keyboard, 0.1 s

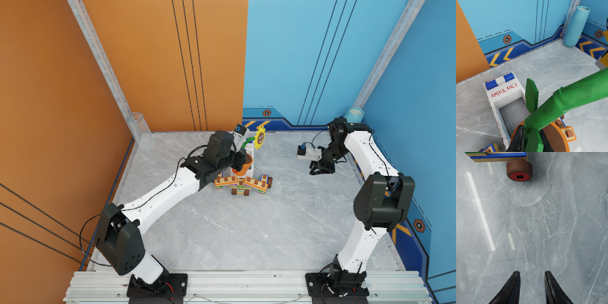R 335 713 511, -31 95 9, 25 -1 97, 27. L 46 596 514, 52 47 71, 81 0 -59, 13. Camera 871, -1 76 65, 100 1 0

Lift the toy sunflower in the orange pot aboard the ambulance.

L> f1 w10 i1 q5 l1 x13
